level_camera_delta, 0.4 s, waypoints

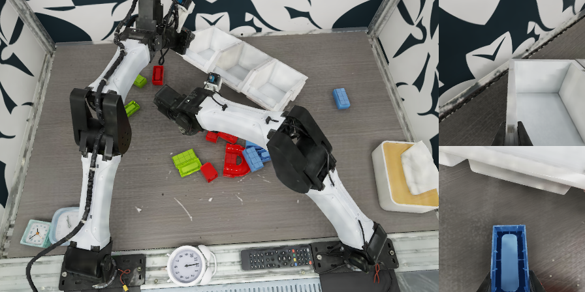R -23 719 456, 26 73 63, 93 -1 -37, 31. L -92 657 689, 51 57 65, 80 -3 -60, 11. Camera 771, 0 90 43, 100 0 0

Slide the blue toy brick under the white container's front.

R504490508505503497469 L499501500501500500489
